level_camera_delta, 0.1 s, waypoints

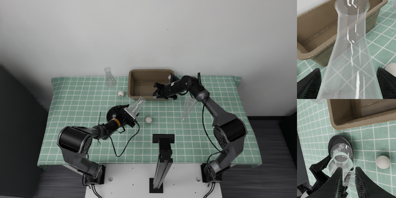R 44 791 512, -61 77 19, 76 64 -13, 18. L -90 903 477, 54 41 74, 73 20 -65, 70. Camera 1013, 0 85 52, 100 0 0

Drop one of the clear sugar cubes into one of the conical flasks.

R503497496498500501482 L540476482509516489460
